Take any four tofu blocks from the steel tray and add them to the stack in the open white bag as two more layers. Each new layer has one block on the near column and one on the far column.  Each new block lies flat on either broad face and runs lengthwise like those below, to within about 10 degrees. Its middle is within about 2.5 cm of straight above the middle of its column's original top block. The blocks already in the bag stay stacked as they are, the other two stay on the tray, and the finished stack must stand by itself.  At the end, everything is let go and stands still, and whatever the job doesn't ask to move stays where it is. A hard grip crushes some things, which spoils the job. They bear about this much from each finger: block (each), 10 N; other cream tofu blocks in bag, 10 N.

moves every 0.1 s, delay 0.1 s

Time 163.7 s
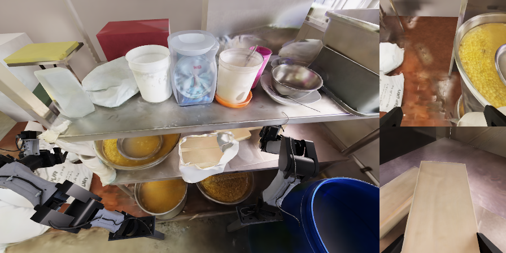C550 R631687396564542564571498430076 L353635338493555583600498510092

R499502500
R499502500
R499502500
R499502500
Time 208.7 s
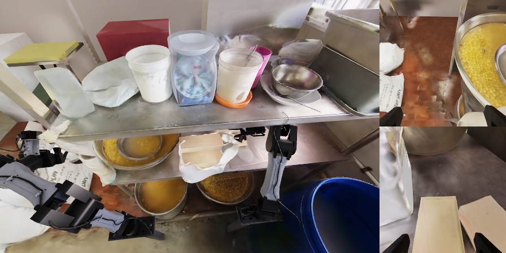C550 R559686395408537512513499599075 L353635338493555583600498510092

R504521496496499493500
R504521497496499493500
R504520497496499493500
R503518497497499494500
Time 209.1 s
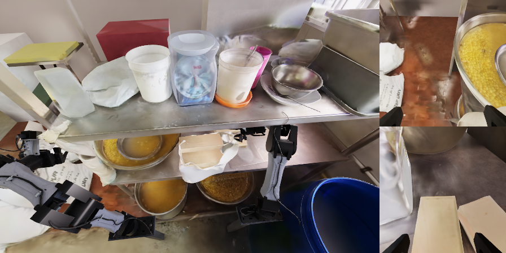C550 R559687395409540512512499599075 L353635338493555583600498510092

R502516498497500496500
R501513498498500498500
R500510499
R500507500
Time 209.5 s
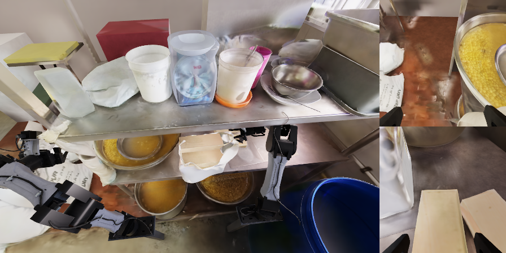C550 R560690394411544510512500599075 L353635338493555583600498510092

R500505501
R500504501
R500502500
hold
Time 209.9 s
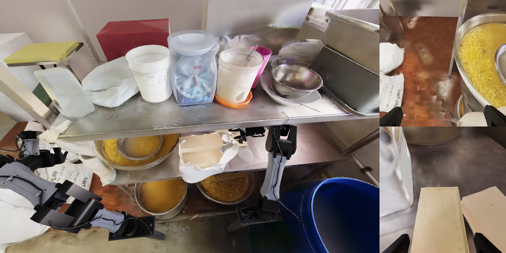C550 R560691394411544510512500599075 L353635338493555583600498510092

hold
hold
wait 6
R501499500500500500517
R502499499499500499517
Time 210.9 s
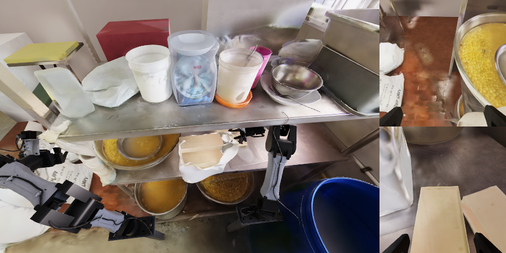C550 R560691394411544510512500599078 L353635338493555583600498510092

R503503498499500497510
R503508498499499496500
R504513497499499494500
R505518497498499492500
